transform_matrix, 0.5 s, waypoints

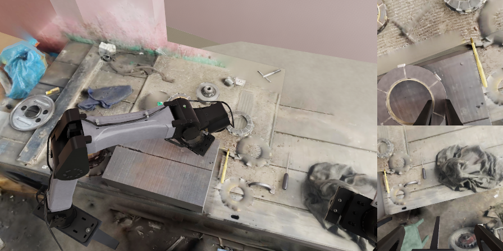R 273 -355 322, 48 1 -88, -1 -100 -2, 92. L 362 37 130, 31 0 -95, -13 -99 -5, 18. Camera 8 -110 861, 47 24 -85, 45 -89 0
right matrix: 0.879 -0.010 0.477 0.273 -0.017 -1.000 0.010 -0.355 0.477 -0.017 -0.879 0.322; gripper: 0.092
left matrix: 0.940 -0.130 0.315 0.362 -0.139 -0.990 0.004 0.037 0.311 -0.047 -0.949 0.130; gripper: 0.018

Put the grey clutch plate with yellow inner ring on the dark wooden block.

right matrix: 0.879 -0.009 0.477 0.273 -0.016 -1.000 0.011 -0.355 0.477 -0.017 -0.879 0.322
left matrix: 0.895 -0.164 0.414 0.315 -0.158 -0.986 -0.050 0.011 0.417 -0.021 -0.909 0.142; gripper: 0.000
